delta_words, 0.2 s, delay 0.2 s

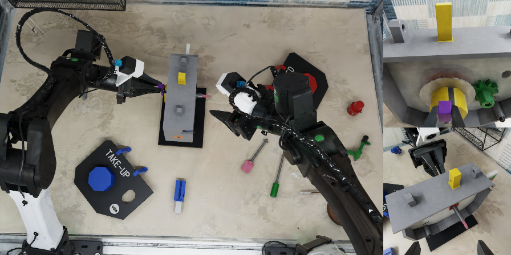R 74 749 294, -72 52 47, 53 -3 85, 57. L -83 841 372, 97 21 -9, -9 3 -100, 11. Camera 1002, 1 95 30, 100 -1 0

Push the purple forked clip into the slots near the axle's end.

R right 0 tipaway 0 open 1 L right 1 down 14 near 3 tipnear 1 tipleft 1 close 11
